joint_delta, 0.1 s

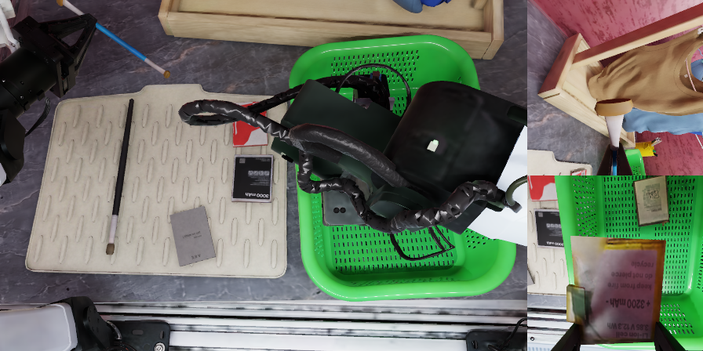R joints 61 89 85 -77 9 58, 170 -54 187, 22 4 -97, 4 -100 -3, 61. L joints 18 83 40 26 47 -56, 407 305 199, 84 -50 -19, -3 -41 91, 5. Camera 7 11 705, 34 9 -94, 3 -100 -8

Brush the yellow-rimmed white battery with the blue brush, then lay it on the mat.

R506564631405496484489 L500500500500500500495
